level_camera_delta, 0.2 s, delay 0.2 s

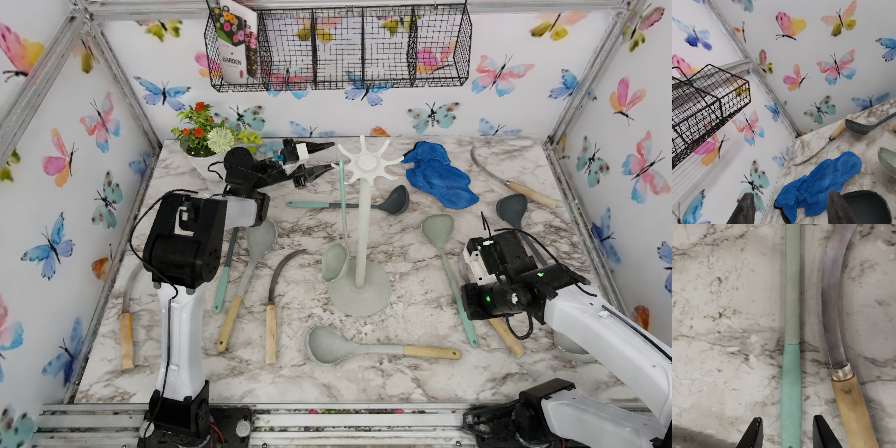R 261 759 326, -11 94 32, 98 6 17, 29. L -21 605 591, 97 -17 19, 25 53 -81, 38. Camera 835, -2 83 56, 100 2 0

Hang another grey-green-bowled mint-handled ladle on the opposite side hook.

R501537495479501494501 L500502500500500500501
